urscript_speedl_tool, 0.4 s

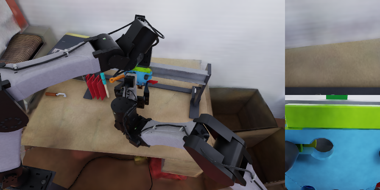R -26 534 436, 20 4 98, 98 -2 -20, 81. L -8 424 501, 18 53 83, 98 1 -22, 24. Camera 673, 0 81 58, 100 0 0

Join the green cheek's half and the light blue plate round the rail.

speedl(in_tool([-0.001, -0.009, -0.007, 0.01, 0.00, 0.00]), a=5) # right
rq_move(64) # right
speedl(in_tool([0.000, 0.000, 0.000, 0.00, 0.00, 0.00]), a=5) # left
rq_move(226) # left
